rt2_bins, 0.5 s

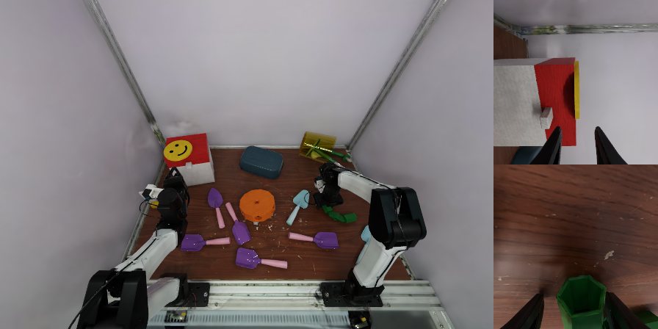R 341 -306 21, -1 -14 -99, 15 -98 13, 58. L 381 352 236, 96 29 0, 0 -1 100, 36. Camera -49 63 800, 64 1 -77, 0 -100 -1

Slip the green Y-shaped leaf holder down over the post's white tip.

0 127 129 137 128 127 128 95 128 128 128 128 128 128 156
